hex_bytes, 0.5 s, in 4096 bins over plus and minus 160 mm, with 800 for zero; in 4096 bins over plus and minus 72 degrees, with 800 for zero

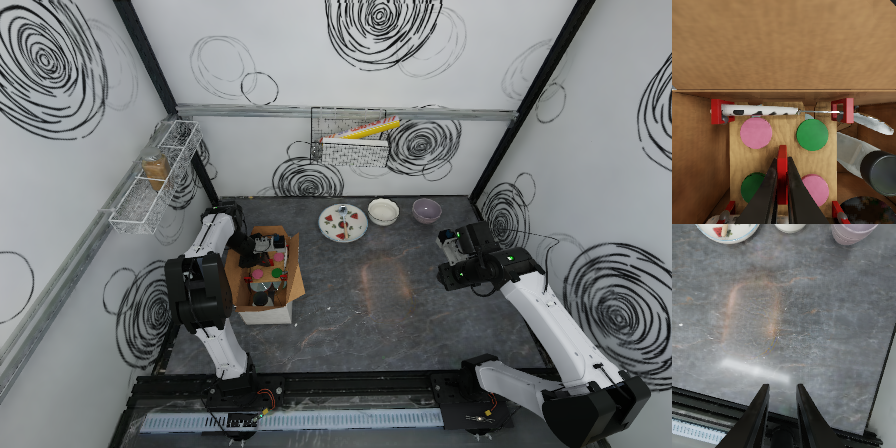R 314 674 381, -11 91 40, 96 -1 28, 29. L -205 766 476, 44 90 5, 8 2 -100, 8. Camera 884, 2 77 64, 100 -2 0

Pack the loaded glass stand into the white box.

800800800800800800ABF7FB801803800800800FFF
